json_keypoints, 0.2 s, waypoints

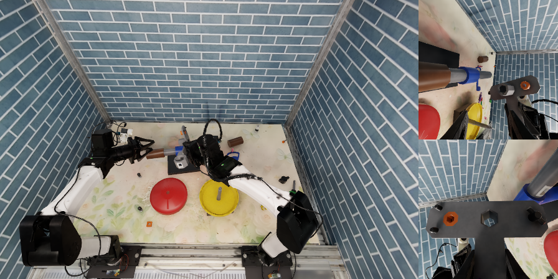R 359 26 260, 66 63 -41, -32 -26 -91, 32. L 372 184 249, 56 -74 -36, 12 -36 93, 45. Camera -108 -59 899, 63 -1 -78, 0 -100 2
{"right": {"points": [279.8, -49.4, 309.8, 367.4, 32.5, 283.9, 351.1, 18.8, 236.8]}, "left": {"points": [304.7, 272.9, 291.9, 376.2, 172.0, 279.2, 368.4, 195.2, 218.7]}}

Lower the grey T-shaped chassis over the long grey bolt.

{"right": {"points": [224.5, -62.2, 339.8, 310.3, -9.1, 274.0, 303.8, -20.8, 259.2]}, "left": {"points": [283.9, 299.0, 270.6, 378.8, 218.6, 265.0, 381.1, 252.6, 208.1]}}
